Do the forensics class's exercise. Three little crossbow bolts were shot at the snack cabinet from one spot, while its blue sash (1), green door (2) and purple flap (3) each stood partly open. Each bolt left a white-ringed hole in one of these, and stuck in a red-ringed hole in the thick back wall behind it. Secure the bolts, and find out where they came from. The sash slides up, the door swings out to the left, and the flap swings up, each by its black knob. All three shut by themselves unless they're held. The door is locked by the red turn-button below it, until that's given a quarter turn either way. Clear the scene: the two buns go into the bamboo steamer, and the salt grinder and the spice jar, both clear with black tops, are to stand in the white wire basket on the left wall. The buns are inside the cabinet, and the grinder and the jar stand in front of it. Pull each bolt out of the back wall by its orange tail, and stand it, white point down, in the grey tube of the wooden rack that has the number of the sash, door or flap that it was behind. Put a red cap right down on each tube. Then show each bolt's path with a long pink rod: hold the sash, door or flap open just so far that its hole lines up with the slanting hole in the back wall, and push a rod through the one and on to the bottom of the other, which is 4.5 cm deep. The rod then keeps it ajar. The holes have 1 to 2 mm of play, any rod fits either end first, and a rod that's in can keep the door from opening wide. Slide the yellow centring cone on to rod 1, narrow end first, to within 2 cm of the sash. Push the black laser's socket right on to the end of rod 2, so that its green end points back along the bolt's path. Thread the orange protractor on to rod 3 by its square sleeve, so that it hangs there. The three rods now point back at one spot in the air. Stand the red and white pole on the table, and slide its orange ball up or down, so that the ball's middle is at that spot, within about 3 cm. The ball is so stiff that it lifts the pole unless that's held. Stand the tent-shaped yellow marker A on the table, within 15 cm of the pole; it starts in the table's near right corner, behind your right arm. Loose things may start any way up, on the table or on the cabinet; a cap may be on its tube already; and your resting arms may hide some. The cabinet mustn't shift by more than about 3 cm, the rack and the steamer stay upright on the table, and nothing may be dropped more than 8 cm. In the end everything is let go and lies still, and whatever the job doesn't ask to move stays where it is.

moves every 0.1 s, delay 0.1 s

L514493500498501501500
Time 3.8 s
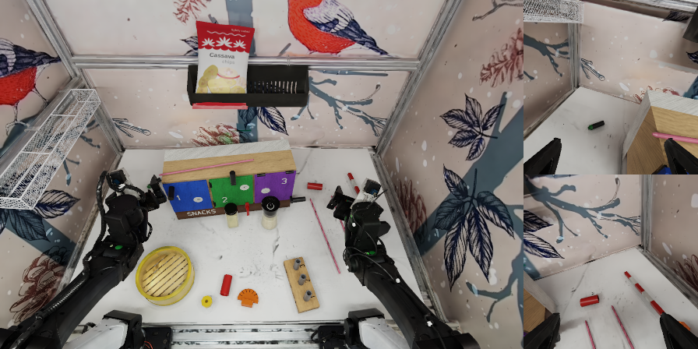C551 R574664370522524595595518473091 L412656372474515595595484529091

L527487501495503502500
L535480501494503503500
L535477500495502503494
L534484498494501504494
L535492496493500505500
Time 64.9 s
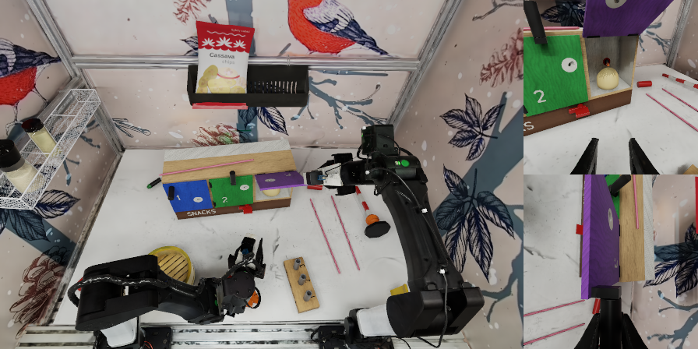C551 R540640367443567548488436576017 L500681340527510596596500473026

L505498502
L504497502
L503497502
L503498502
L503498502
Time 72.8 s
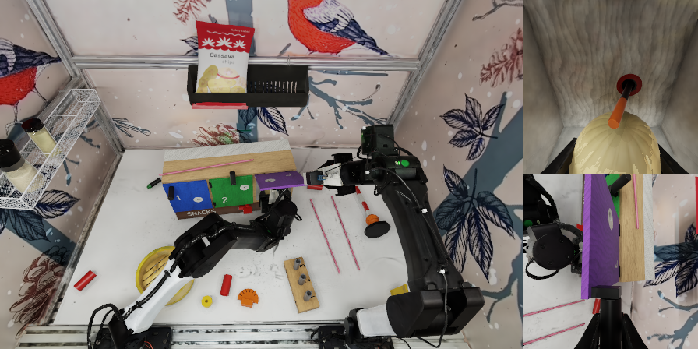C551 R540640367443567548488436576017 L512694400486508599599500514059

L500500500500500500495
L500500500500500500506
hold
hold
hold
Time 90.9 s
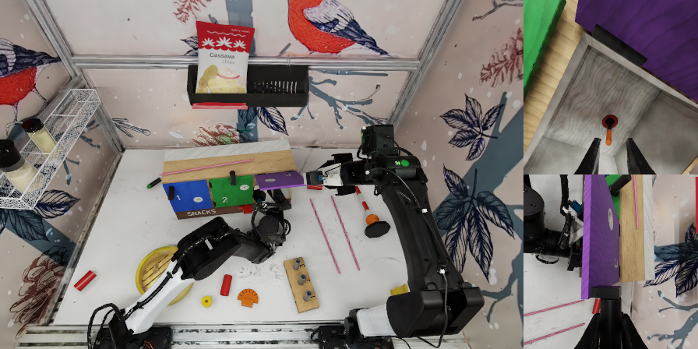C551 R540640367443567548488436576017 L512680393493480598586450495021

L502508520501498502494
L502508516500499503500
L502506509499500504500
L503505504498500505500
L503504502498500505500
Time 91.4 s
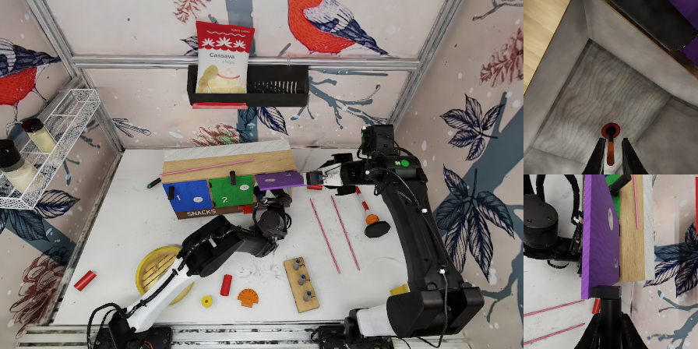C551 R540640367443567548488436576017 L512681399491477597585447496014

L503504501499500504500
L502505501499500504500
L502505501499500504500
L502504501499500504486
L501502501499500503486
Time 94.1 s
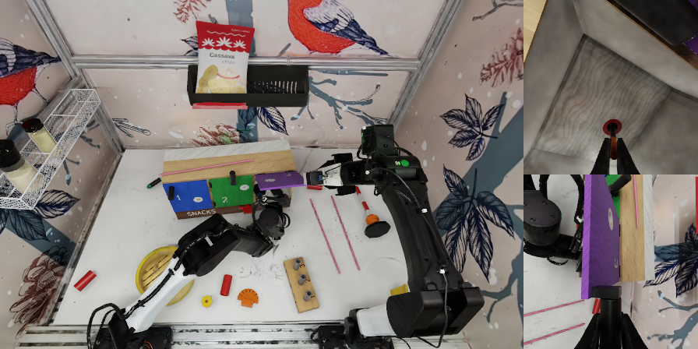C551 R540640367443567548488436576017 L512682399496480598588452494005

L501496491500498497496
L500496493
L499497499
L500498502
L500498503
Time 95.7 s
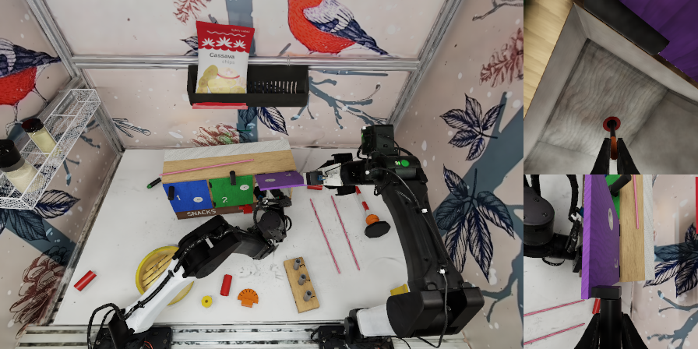C551 R540640367443567548488436576017 L512681396493481598587451497005

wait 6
L500498499
L500498497
L499497494
L499497491
L498497489
L498496486
L498496485
L498496485
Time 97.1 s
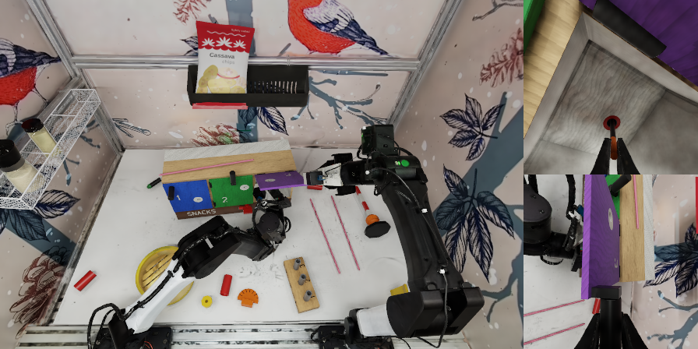C551 R540640367443567548488436576017 L512681394494481598587450496005

L498496487
L499496490
L499497492
L499497492
L499497492
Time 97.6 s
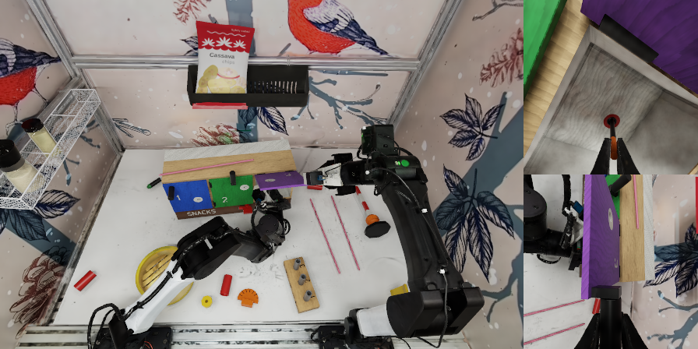C551 R540640367443567548488436576017 L511681393494481598586450495005

L499497492
L499497494
L500498496
L500498498
hold
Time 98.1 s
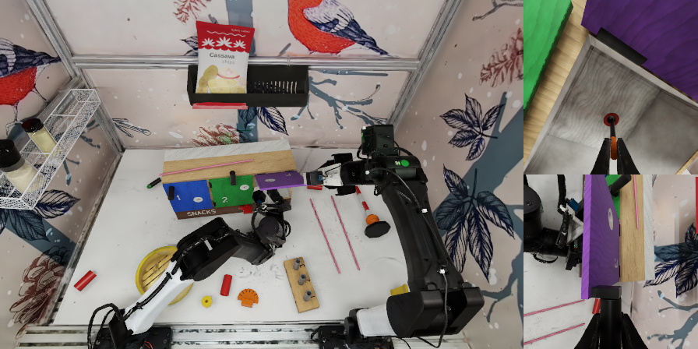C551 R540640367443567548488436576017 L511680391493481598587450496005

hold
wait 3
L498498494
L497497486
L495495473496500500496
L493494464492499501496
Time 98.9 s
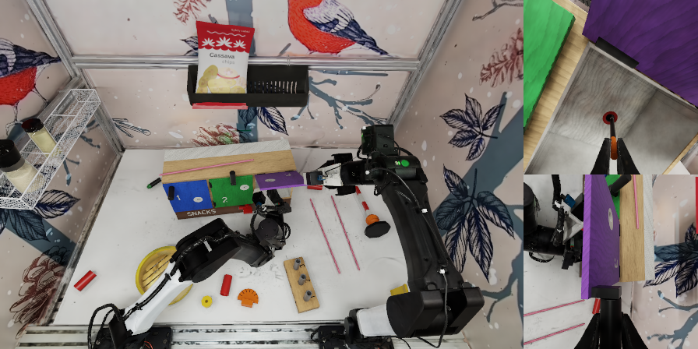C551 R540640367443567548488436576017 L512680388495481598587451495005

L492496474493498500496
L490498475490497500496
L487507474486496502496
L484513467482495505496
L489511474485495504496
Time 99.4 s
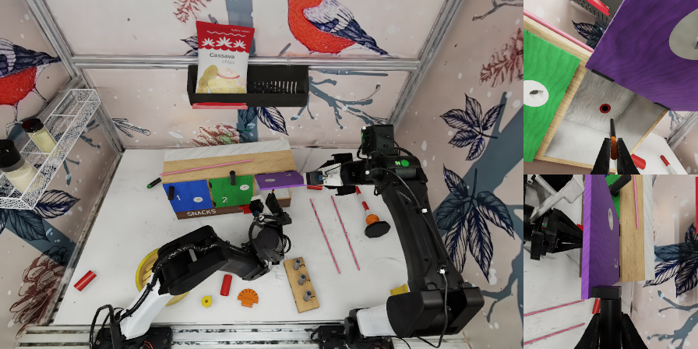C551 R540640367443567548488436576017 L510673373498490599587450497005

L491508474486498506496
L488512473485500509496
L486512468484502512496
L490502465486507514496
L492498467488511516496
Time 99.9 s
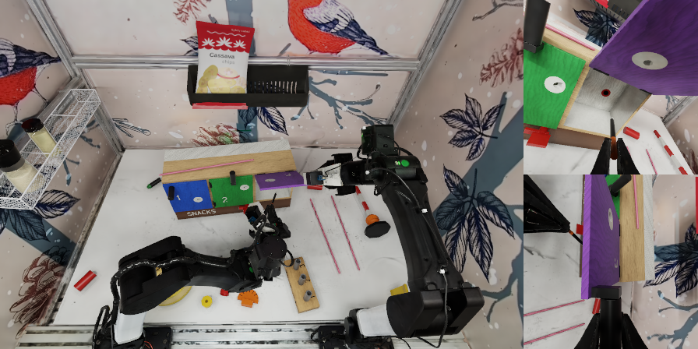C551 R540640367443567548488436576017 L509668359505504600588453498005

L494503472489515520496
L498506476489517522496
R501513492 L502511481490517523496
R501525484 L504513484491517524496
R502527483 L503517489492513522496
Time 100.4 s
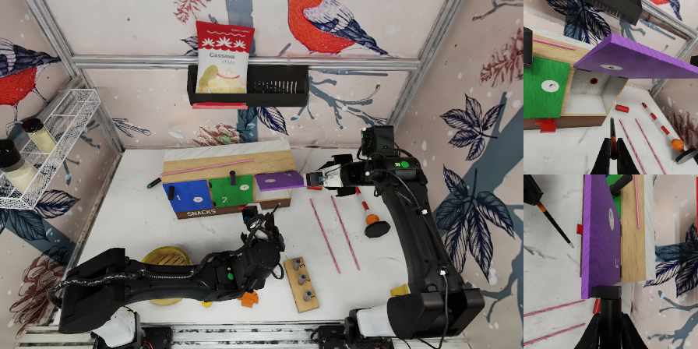C551 R540642365443568547488437576017 L509659347525516596592464482005

R501529487 L503517490492513522496
R501528491503500501490 L505514490493513521496
R500523494505500501490 L505509493494511518496
R499522498506500502490 L507503493494512517496
R499523500507500502490 L508501493494513517496
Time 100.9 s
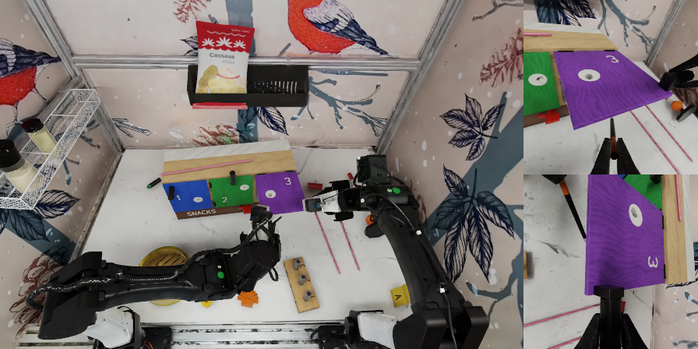C551 R541660357445571544488441580017 L511662342538531587592482466005

R499518501507500502490 L507502495495511516496
R498521504506500502490 L506503495494511516496
R498524505505499502490 L507505495493512518496
R498521505505499502490 L505505497494510516496
R497523509504499502490 L506505497494511516496
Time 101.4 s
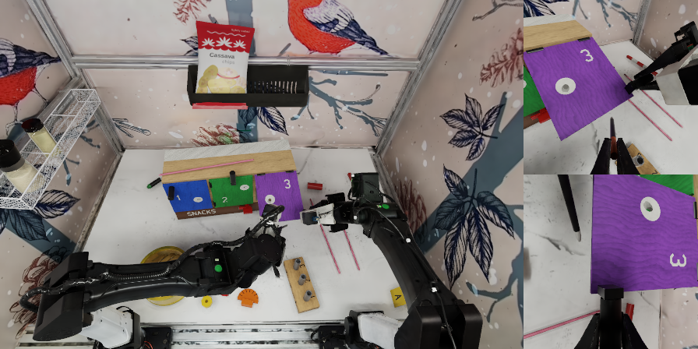C551 R541672358445569546488439578017 L515660338547542577587492451005

R496528512503499502490 L505509497493511518496
R496527512 L504509500494509517496
R496528517 L506510501493510518496
R495528520 L507517500492511520496
R496524519 L506520501492510519496
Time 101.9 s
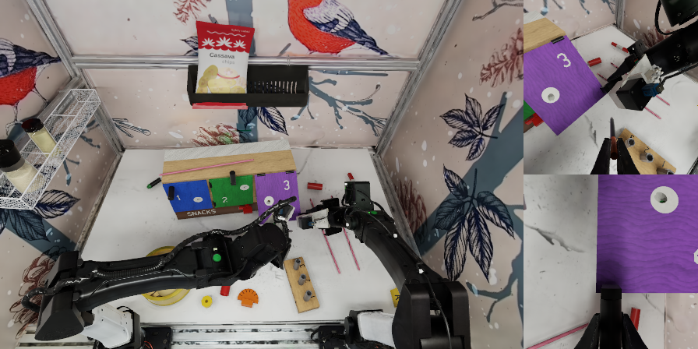C551 R540684362444568548488437577017 L519656334553553566578499438005

R495523524 L507520500491510519496
R495522527 L507520499490511520496
R495519524 L507518501491509518496
R494516528 L507519501491510518496
R494515531 L506521501489511519496
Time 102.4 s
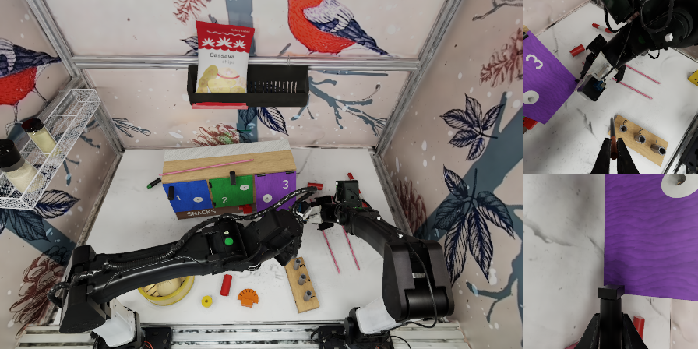C551 R539694373444567549488435575017 L524656331554567552567503426005

R494513528 L506521502490509518496
R496508523 L507523502489511519496
R496505515 L508526501487513521496
R497504514 L510532502485514521496
R497504515 L509540502484514521496
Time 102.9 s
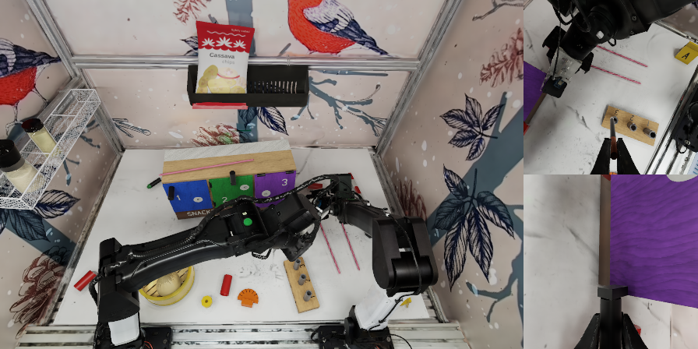C551 R537699383444567549488435575017 L531656330551579535554503416005

R498502510498500501527 L500553500487510519496
R498501504498500501527 L495558500490506515496
R498501500498499501521 L491549501494503512496
R498499500 L494534506497500508496
R498498499 L498517510499499503496
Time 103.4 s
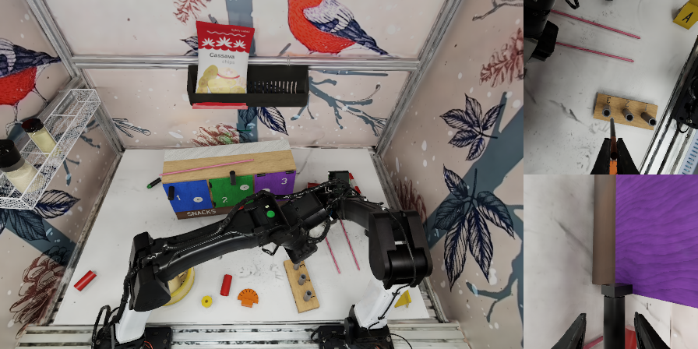C551 R537700387445567549488435575043 L532669328541589519543499409005

R497498499 L500513511500498502496
R497497500 L498514511500497503496
R502492495 L497512511500497503496
R506488491 L497513511500497504496
R506488489 L497512510500497504496
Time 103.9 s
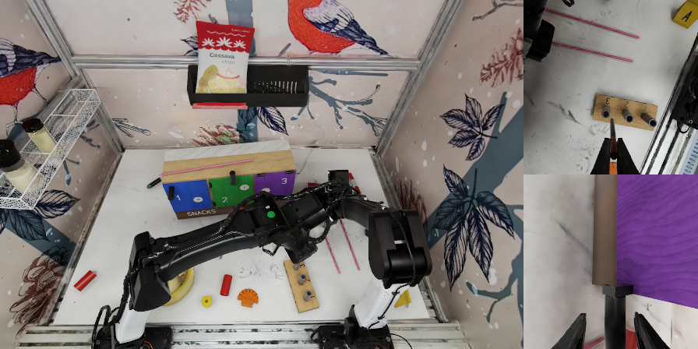C551 R537700386445568548488436576043 L533669328542589518542499409005

R508483490 L498512507500498503496
R506481491 L499510504499499503496
R505482490 L500506502
R505484490 L499503501
R505485491
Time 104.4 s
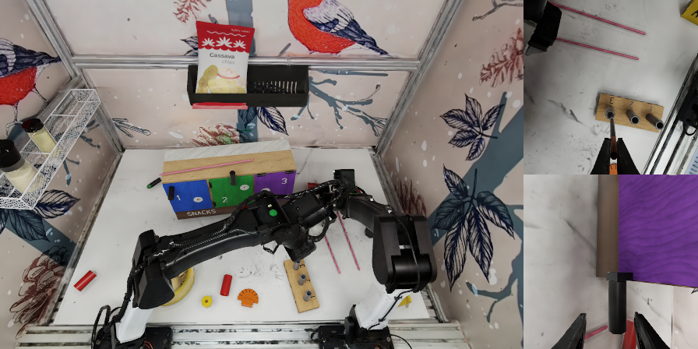C551 R540697384445569547488437577043 L532673330539590518543499410005

R505486491 L499497500
R504486491 L499496500
R502487492 L500496500
R501489493 L500496500
R500491495 L500497500
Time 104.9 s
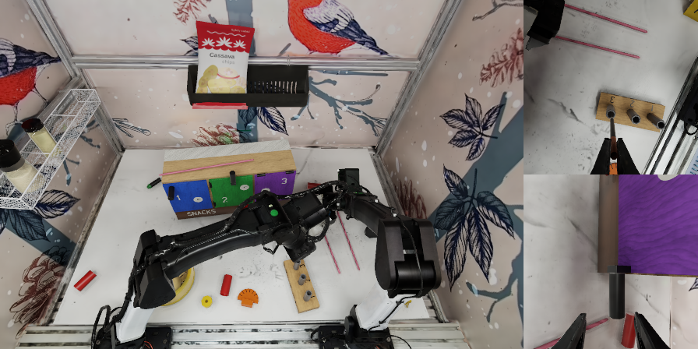C551 R542695382445569547488437577043 L532673330538591518544499410005

R500492495
R500492496
R500492496
R500493496
R499497496
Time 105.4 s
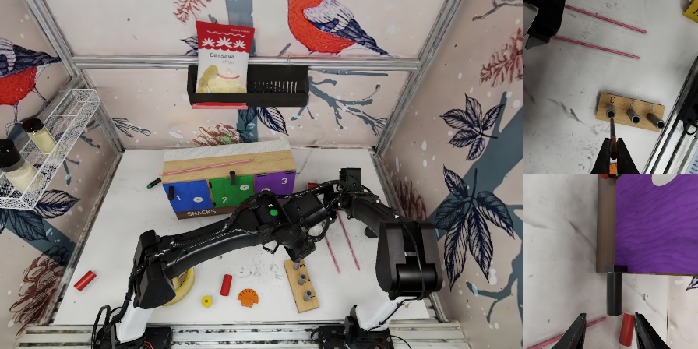C551 R542693382444568548488436576043 L532673330538591518544499410005

R499501497
R500503498
R500503499
R500502499
R500502500
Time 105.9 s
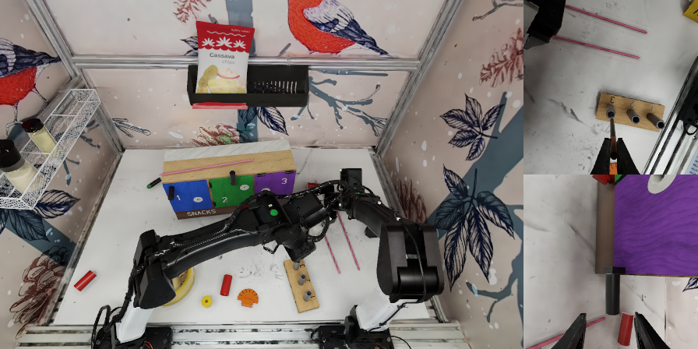C551 R542693381443567548488436576043 L532673330538591518544499410005

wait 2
L501501501
L502502502
L502503503
L503504503
L503507503
L504509503
L504512503
L503515502
L502520502
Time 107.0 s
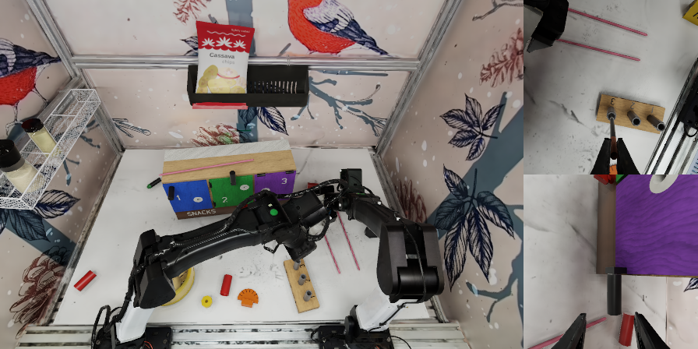C551 R542693381443567547488436576043 L532673331539590518544499410005

L502523501
L503523502
L504522502
L504523502
L504523502
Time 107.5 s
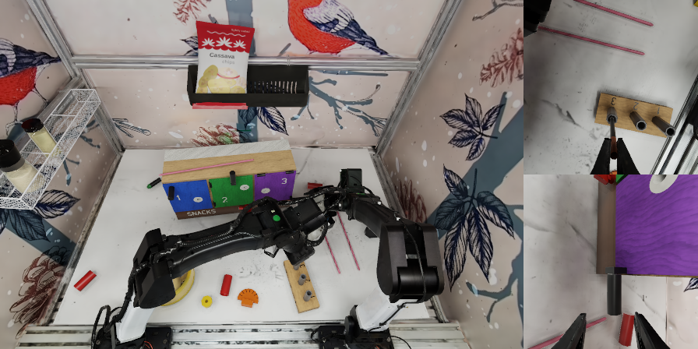C551 R542693381443567547488436576043 L532681331537591518544500410005

L503522502
L503512502
L503510502
L503508501
L501509501
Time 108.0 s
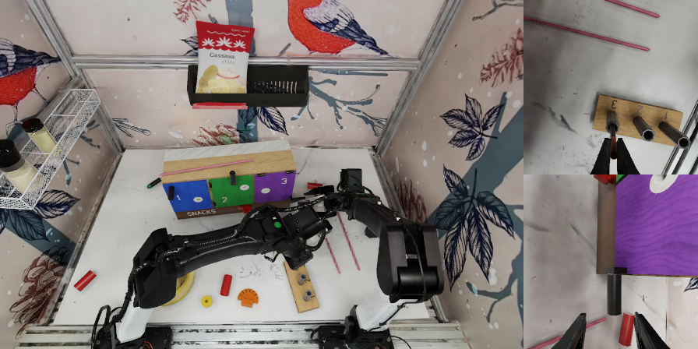C551 R542693381443567547488436576043 L532688331537591518544500410005

L501509500
L501509500
L501508500500500499496
L501507500
L500505500
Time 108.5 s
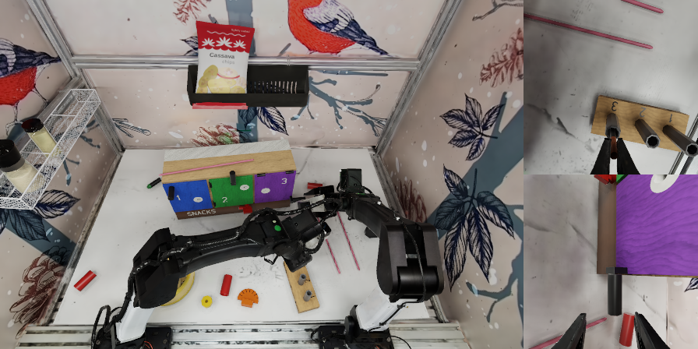C551 R542693381443567547488436576043 L532691331537591518544500410005

L500505500
L499505500
L499505500
L499505500
L499504499
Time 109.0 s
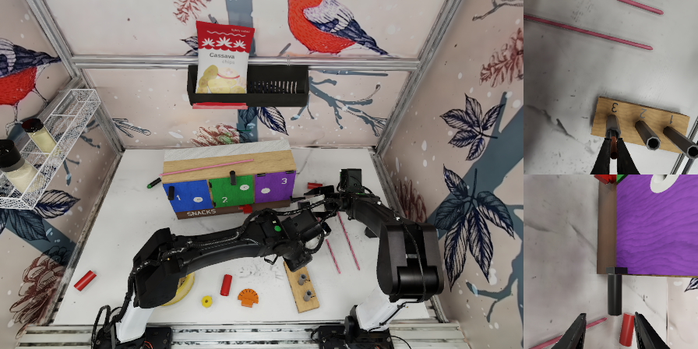C551 R542693381443567547488436576043 L532692331537591518544500410005

hold
hold
hold
hold
hold
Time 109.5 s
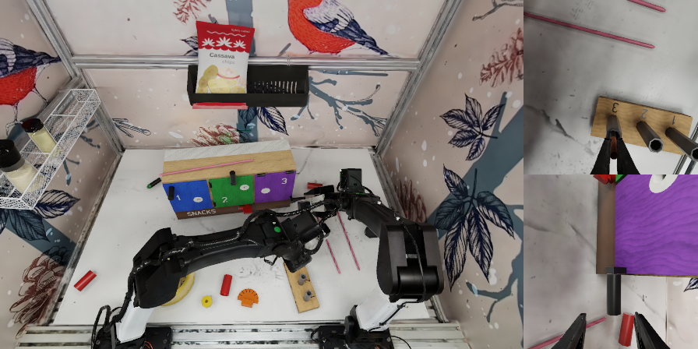C551 R542693381443567547488436576043 L532693331537591518544500410005

hold
L500499500500500500526
L500498500500500500526
L500499500500500500519
hold
hold
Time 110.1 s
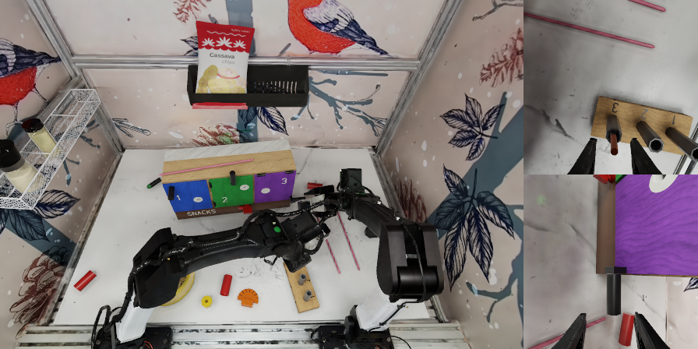C551 R542693381443567547488436576043 L532693331537591518544500410029

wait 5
L498491499
L495483497
L487471498502498499500
L481459499505497498500
L484464500504497498500
L475472503506494499500
L467484505508492501500
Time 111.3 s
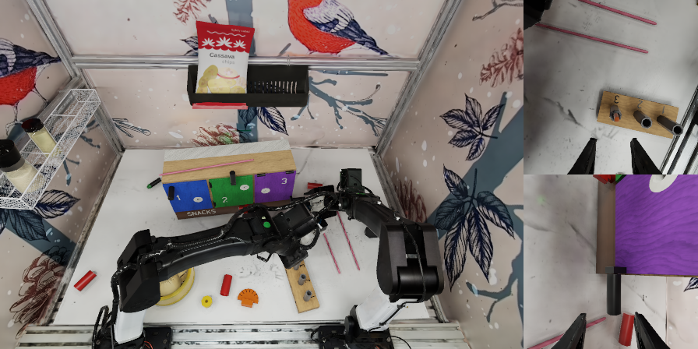C551 R542693381443567547488436576043 L529681330541589522545501411029

L459487508509489501500
L470486509509491499500
L474480512510490496500
L472481512511489496500
L464483511512487497500
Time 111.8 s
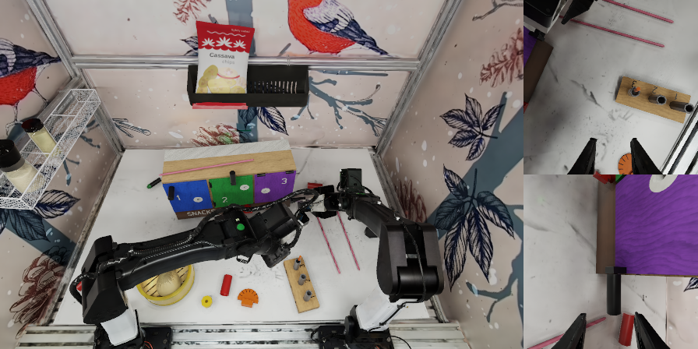C551 R542693381443567547488436576043 L515674331539586533553509415029

L472485511510489497500
L472485511510488495505
L469487511510486495505
L461489510510484495500
L472489510508488496500
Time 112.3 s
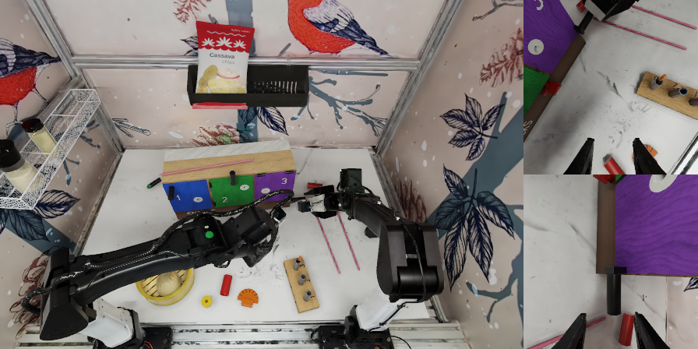C551 R542693381443567547488436576043 L501668333537580547563516424034

L472489510509487494500
L469493510509486494500
L462496508509484495500
L458493509510482493500
L458492509510481492500
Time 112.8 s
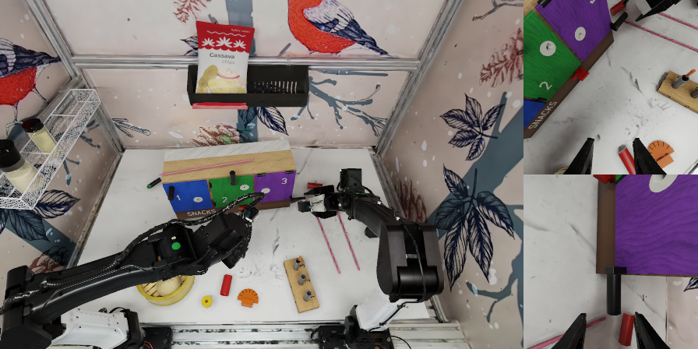C551 R542693381443567548488436576043 L487664334534572560574518436034

L460496509509482493500
L460499509509481493506
L459502510509480492506
L464504509508481493500
L462504511508480493500
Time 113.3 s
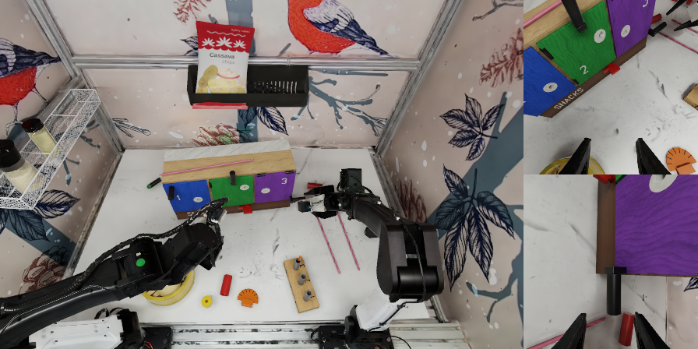C551 R542693381443567548488436576043 L470663335527563573587516454039

L462504513508479492500
L466505512507482494500
L465505514508480494500
L465505518509479493500
L471506516507482495500
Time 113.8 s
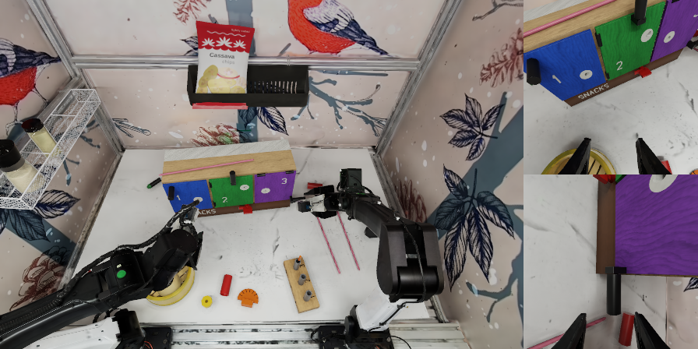C551 R542693381443567548488436576043 L456665338514555582596512475039

L472503522508482495500
L474500529510482494500
L475501529510484495500
L478497533511486495500
L483491537512489496500
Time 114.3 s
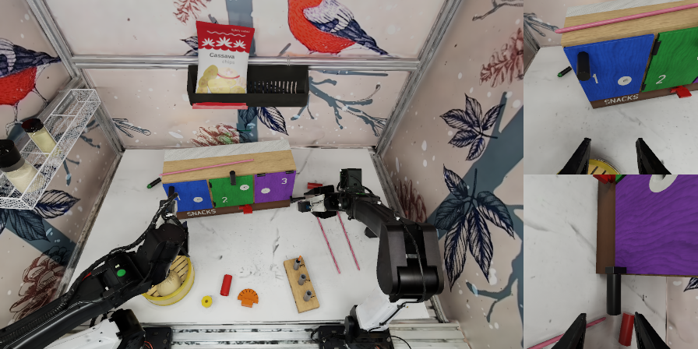C551 R542693381443567548488436576043 L443667346498548588600506499039

L482489542513489496500
L487493543511493497500
L492498542510496498500
L498499538508500498500
L502502534506502499500
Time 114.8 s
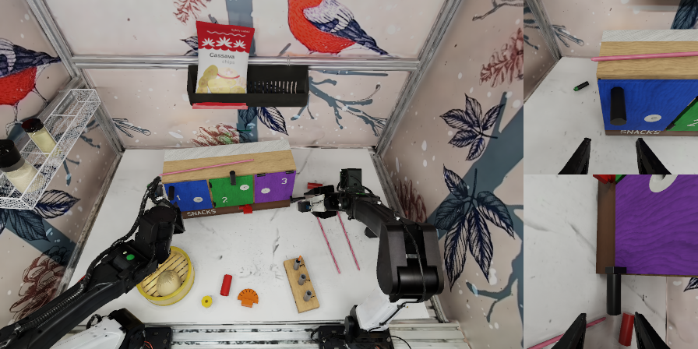C551 R542693381443567548488436576043 L434666360484538591599502516039

L503501530506503499500
L504503529504503499500
L505501521503503500500
L506498513503503500500
R495489492498504502500 L506493508504503499500
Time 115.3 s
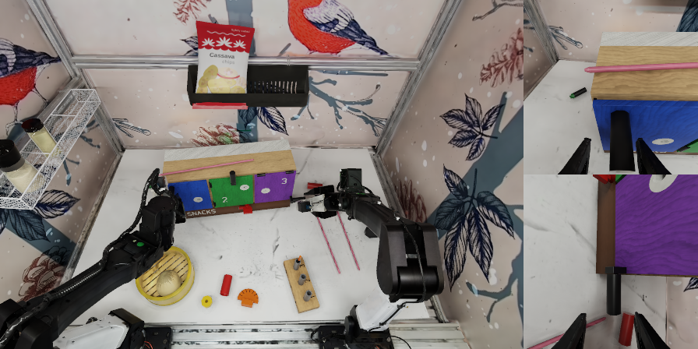C551 R542693381443567548488436576043 L433670369485537592599501516039

R489477484496508505500 L505493506504502499500
R486467478495510506500 L504495506503502500500
R478466470493512507494 L503496505
R476474466491514508494 L503498504
R475485463488516508500 L502500503
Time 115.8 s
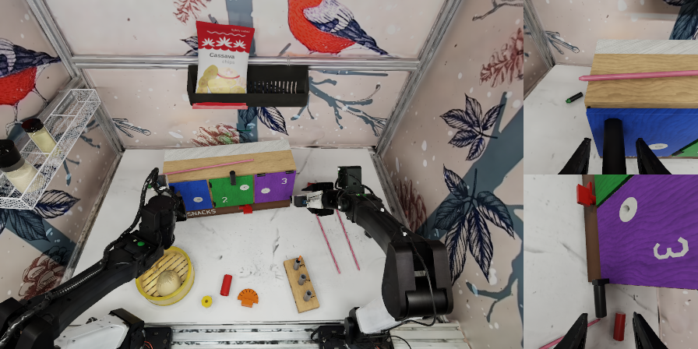C551 R537682378444564552498436577039 L434668370487534593599500514039

R474494464487518508500 L501500502500500500460
R473497467488520509500 L500500501500500500460
R477500473490519508500 L501500500500500500483
R476502478493521509493 L501500500500501500484
R473500484497523511493 L501499500500500500484
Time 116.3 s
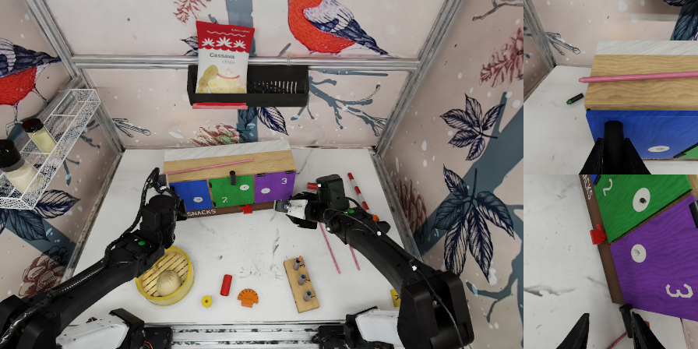C551 R523678364446566553516447583035 L434668371486534593599500515017

R478499488499521510500 L501500500500500500484
R476496493501522512500
R474492497504523515500
R479492499505519513500
R476492498505519516500
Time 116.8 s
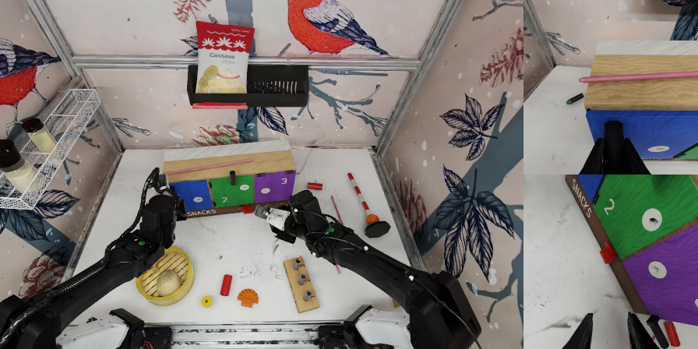C551 R510680357450563560537453580030 L434668371486534593599500515017

R473491499505521518500
R478494500505517515500
R475494498505516517494 L500493500
R474491499506518520494 L500486500
R479490500506516517500 L500485500
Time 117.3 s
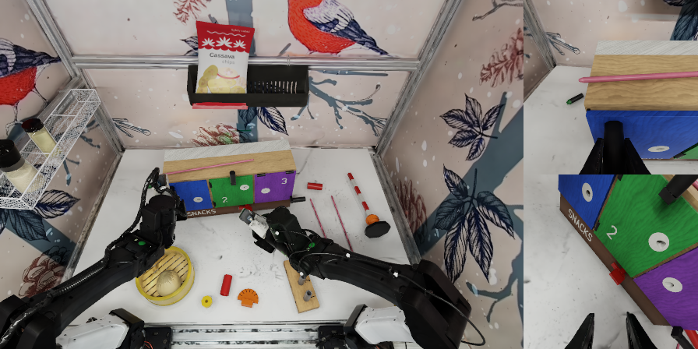C551 R498680353451554569556458572026 L434668371486534593599500515017

R475490495506514519500 L500476500
R475489495507516522500 L500470500
R480490497506514519500 L500473500
R478492493505513519500 L500466500
R479490493505513521500 L500460500
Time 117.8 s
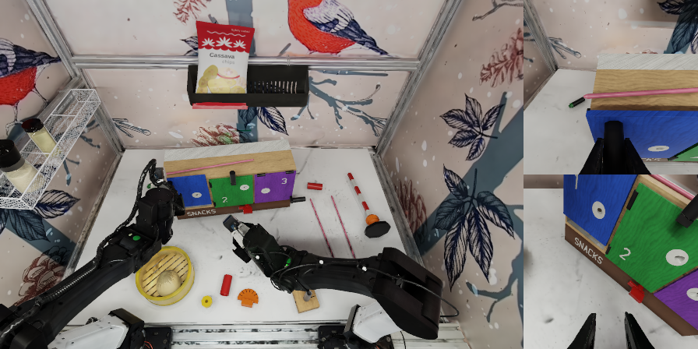C551 R485681349451542576570467563025 L434661371486535593599500515017

R481489494506513521500 L500459500
R476490489505511522500 L500457500
R478487490505512523500 L500460500
R478485491505511523500 L500461500
R485483495505509519500 L500473500
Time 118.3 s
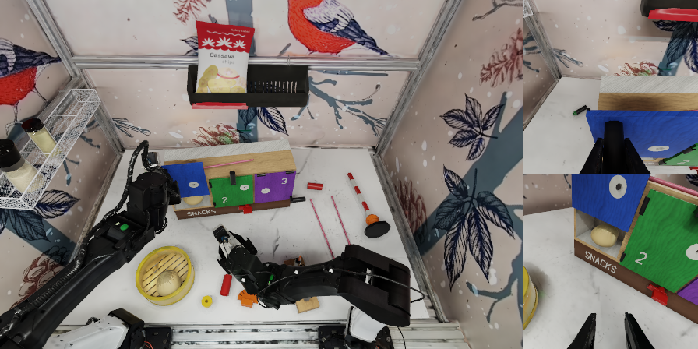C551 R475684343452532582580478555025 L434646371486535593599500515017

R490482497504509518500 L500477500
R492483497504508516500 L500480500
R490487495504507514500 L500479500
R491490495503506512500 L500481500
R494490496503506511500 L501484500
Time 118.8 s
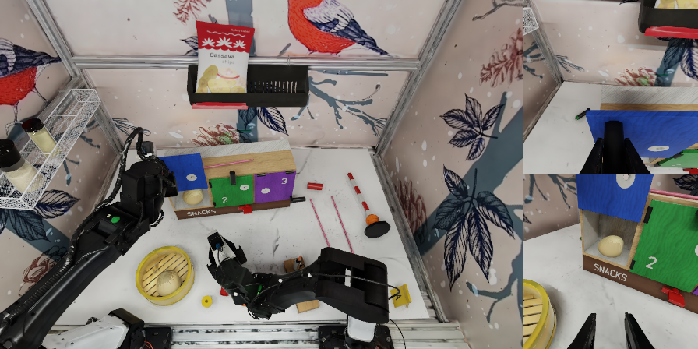C551 R470683340453523585586489550025 L434638371486535593599500515017

R495489497502505511500 L501485500
R495490497502505510500 L501486501
R495492497502505509500 L501486501
R495493496502504508500 L501487501
R498493497502504507500 L501490501
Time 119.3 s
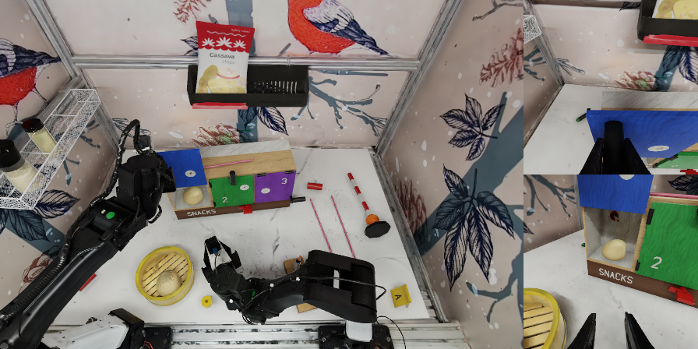C551 R466683338455519587588495547025 L434634371486535593599500515017

R500492499502503506500 L501493501
R501491500502503505500 L501495501
R501492500501502504500 L501496501
R501493500501502503500 L501496501
R501493500501502503500 L501497501
